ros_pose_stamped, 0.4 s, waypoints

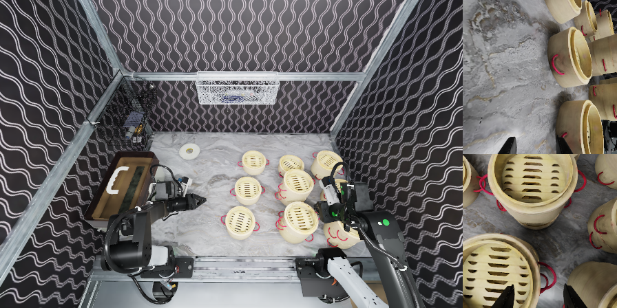R 175 -283 209, 53 10 -84, 18 -98 -1, 43. L 262 192 67, 36 -80 -48, -23 -57 79, 34. Camera -115 57 895, 62 0 -79, 0 -100 0
right_pose: {position: {x: 0.1746, y: -0.2828, z: 0.2092}, orientation: {x: -0.955, y: -0.086, z: -0.282, w: 0.029}}
right_gripper: {position: 0.0426}
left_pose: {position: {x: 0.2619, y: 0.1919, z: 0.0669}, orientation: {x: 0.859, y: -0.015, z: 0.219, w: 0.462}}
left_gripper: {position: 0.0342}

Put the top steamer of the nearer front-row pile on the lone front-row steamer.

right_pose: {position: {x: 0.1695, y: -0.2817, z: 0.1991}, orientation: {x: -0.956, y: -0.100, z: -0.274, w: 0.028}}
right_gripper: {position: 0.0401}
left_pose: {position: {x: 0.2151, y: 0.1579, z: 0.0686}, orientation: {x: 0.857, y: -0.017, z: 0.029, w: 0.514}}
left_gripper: {position: 0.0338}
